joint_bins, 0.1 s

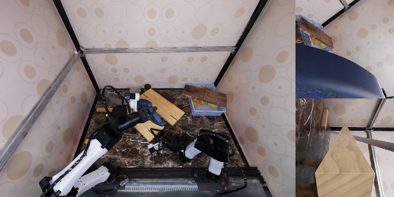R joints 59 106 23 84 8 -91, 237 47 139, 63 78 1, -1 -1 100, 19. L joints -41 55 59 -9 18 -54, 230 48 392, 53 -84 -10, -43 -37 82, 29. Camera -121 74 891, 65 0 -76, -1 -100 -1

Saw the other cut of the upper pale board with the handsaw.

129 117 129 109 129 126 0 129 129 138 121 129 128 0
